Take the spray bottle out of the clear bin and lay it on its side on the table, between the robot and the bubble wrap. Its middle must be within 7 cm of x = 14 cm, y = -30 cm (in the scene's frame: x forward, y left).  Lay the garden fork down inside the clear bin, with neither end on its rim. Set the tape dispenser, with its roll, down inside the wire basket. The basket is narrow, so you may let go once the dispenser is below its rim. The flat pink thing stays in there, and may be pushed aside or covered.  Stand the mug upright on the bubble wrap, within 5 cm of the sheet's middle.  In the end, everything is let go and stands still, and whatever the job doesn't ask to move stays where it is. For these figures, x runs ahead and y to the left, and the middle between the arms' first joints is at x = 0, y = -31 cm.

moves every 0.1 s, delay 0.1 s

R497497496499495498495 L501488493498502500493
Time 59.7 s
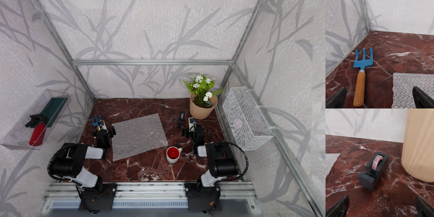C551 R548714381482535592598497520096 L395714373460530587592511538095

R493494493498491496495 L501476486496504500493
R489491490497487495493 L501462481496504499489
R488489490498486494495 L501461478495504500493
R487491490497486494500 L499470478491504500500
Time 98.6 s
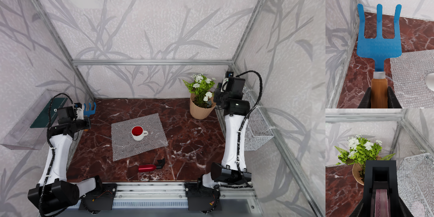C551 R583629380522551583597491480042 L387672358488573568599501517022

R526473500501490496490 L513459468496515500490
R520486502500490496490 L512471477496513499490
R520488508503489495490 L508473483497508501490
R521487511506488494490 L503472486498504502490
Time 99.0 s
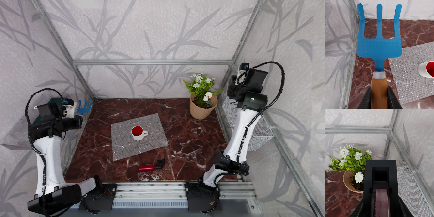C551 R597620381522549585597487482042 L387656350493573568600503506022

R524480514511488492490 L501464488500502504490
R516478512511490493490 L500472490501501504490
R514478512511490492490 L499472489501500504490
R515478512512489492490 L498471489500500503490
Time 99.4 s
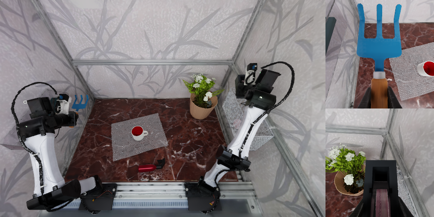C551 R607620384520546587598484486042 L387645348491572569600507507022

R520478513512489492490 L497461491502499504490
R527488511510490493490 L492458492504500504490
R528498511508490494490 L489462490503501502490
R516499509506490495490 L491476491
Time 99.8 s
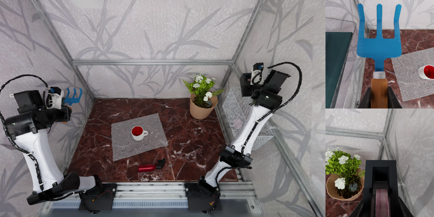C551 R615621387517541589598482490042 L383632348486567572599510510022

R508502508504491496490 L485488493500503500490
R503504507502491497490 L479496493500503501490
R501505506501492498490 L472494493501502502490
R499512506497494498490 L470493497503503503490
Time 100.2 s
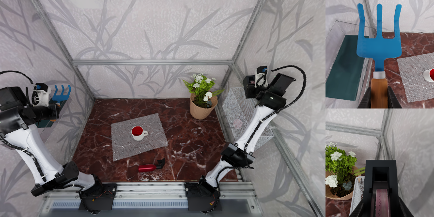C551 R620625388514542590598481494042 L372627345480567572598512517022

R498519506494496499490 L470493500504505504490
R496523505492497499490 L471495501504505504490
R497526503490499500490 L471501503503505503490
R497528504489499500490 L471507506502505502490
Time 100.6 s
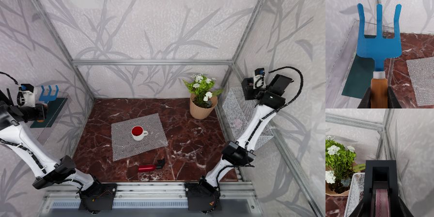C551 R622631389514547587598480496042 L361627344476566572597514519022

R496525504490498500490 L476508506502505501490
R497526503490498500490 L478514508501505500490
R497525502490498499490 L480519508499505499490
R496523502491498499490 L483524507497505498490
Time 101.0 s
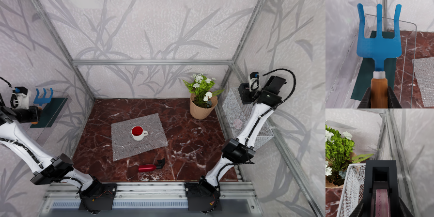C551 R623641390514558580598480497042 L351633344477568569597512520022

R495525502491498500490 L486527506495505498490
R495527502491498500490 L490529505494505498490
R496529502491498501490 L492529504493504499490
R496524502492498500490 L496523504494504501490
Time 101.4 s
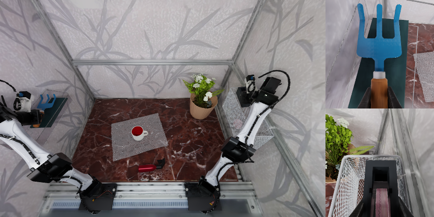C551 R623649391514565574598480499042 L347643345482575563598509517022

R496519502493498500490 L499518504496505502490
R495513499495498502490 L503509503498505503490
R494509495496499504490 L506503502500505504490
R495506495497499503490 L508502499500504501490
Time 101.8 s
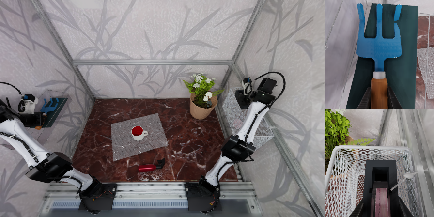C551 R623653391514569571598480500042 L346647346482578560598510516022

R495504496498499503490 L509502496500503498490
R495503498499498502514 L509502497499503497522
R495503498499498502510 L509502497499503497522
R495502498499498502510 L510502498499503498519
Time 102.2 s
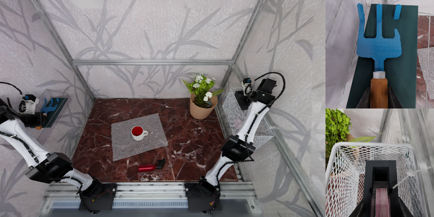C551 R622653391514569571598480500046 L346648346482578560598511516033

R495508498497499504500 L507500499500503499500
R495509497497499504500 L506500499501503499500
R494509497497499504500 L506500499501503499500
R493493495501499504500 L508492498503502499500
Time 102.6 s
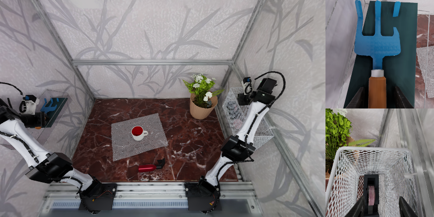C551 R622652391514568572598479501050 L346648345483578560598510516043

R492478492506498504500 L511484498505502498500
R490466490509498504500 L514470497509502500500
R486461488510498505500 L515460497512501502500
R477455485511498505500 L525455494514501502500
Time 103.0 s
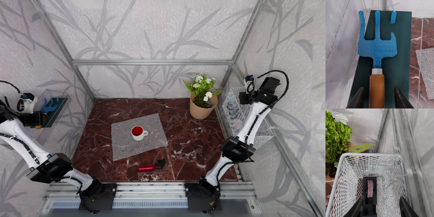C551 R623646391515563576598478499052 L347642345480575563598513516043

R468454482511498506500 L534451491515501502500
R461456477510500507500 L544451487515502502500
R459456476510502507500 L552449484516502502500
R463467478507502506500 L548461484513502501500
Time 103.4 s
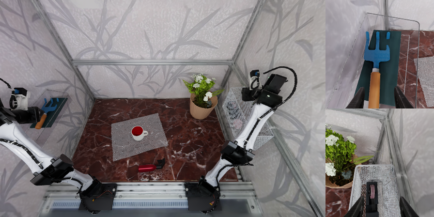C551 R617630385516552584598479494052 L354627342474564573597516520043

R472480484504502506500 L538473487509502499500
R483493488501503506500 L526485491506501498500
R489501491499503506500 L519491495504501497500
R490504492498503506500 L517494496503502498500
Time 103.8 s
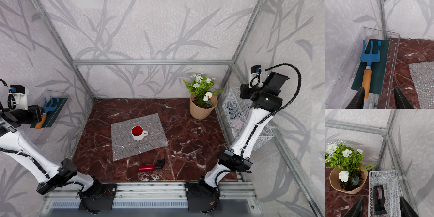C551 R610622382517546587598481491052 L362620339473558577596516522043

R491503493498501505500 L513496497502502499500
R492504493498500504500 L509497498
R493506494497499504500 L505499499501501499500
R494507495497499504500 L502501500
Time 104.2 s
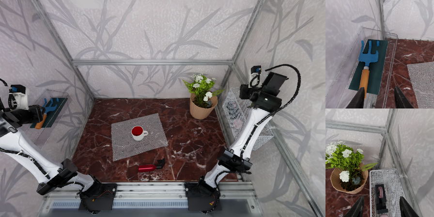C551 R610622381518546587598482489052 L363620339473558577596515522043

R494507495497499504500 L502501500
R493507495497499504500 L502501500
R493507495497498504500 L503499501
R493507495497499504500 L504498500
R493507495497499504500 L504498500
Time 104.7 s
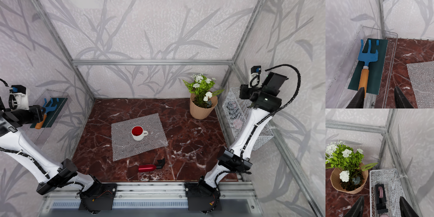C551 R610622381518546587598482490052 L363621339474559577596514522043

R493506495497498504500 L504498500
R493507495497499504500 L504497500
R493507495497499504500 L504496500
R493507495497498504500 L504496500
R494507495497499504500 L504496500
R493507495497499504500 L504496500
R492507495497498504500 L504496500
R493507495497498504500 L504496500
R493507495497499504500 L504496500
R492506495497498504500 L504496500
R493507495497498504500 L504496500
R493507495497499504500 L504496500
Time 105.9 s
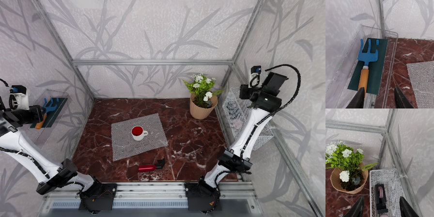C551 R610622381518546587598482490052 L362621340474559576597514522043

R492506495497498504500 L504496500
R492507495497498504500 L503497500
R493506495497499504500
R493507495497498504500
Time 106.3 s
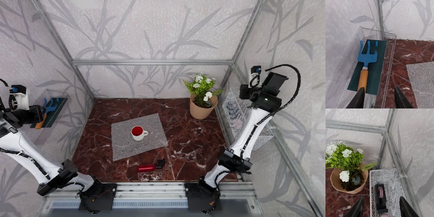C551 R610622381518546587598482490052 L363620339474557578597514521043

R493506495497499504500
R493506495497499504500
R493507495497498504500
R493507495497499504500
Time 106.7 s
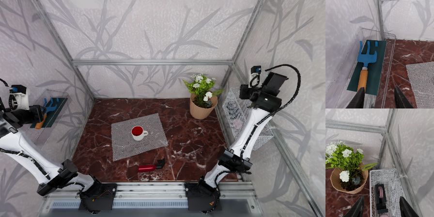C551 R610622381518546587598482490052 L364620340475557578597514521043

done
